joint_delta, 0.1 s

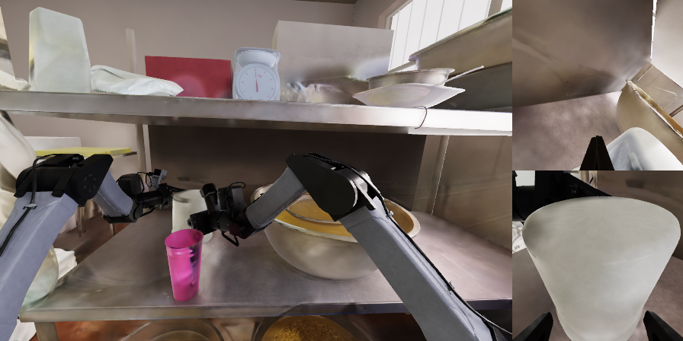R joints 44 135 88 32 0 -1, 469 143 101, 69 67 -27, 69 -72 -1, 85. L joints 8 140 90 57 61 -45, 594 244 153, 60 -80 4, -64 -44 63, 0. Camera -140 -6 391, 98 -5 -19, -5 -100 3

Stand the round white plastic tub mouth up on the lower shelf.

R499500500496501502501 L498498497500500500500
